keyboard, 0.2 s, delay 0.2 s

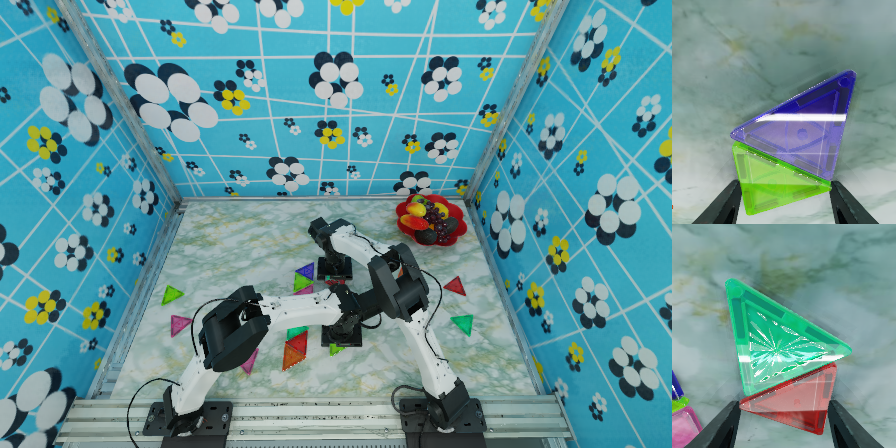R -6 882 490, 0 100 -2, 100 0 1, 62. L 13 882 294, -1 100 -1, 100 1 0, 62. Camera 898, 0 77 64, 100 0 0

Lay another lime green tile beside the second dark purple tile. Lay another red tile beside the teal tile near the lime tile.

R> x5 L> x5
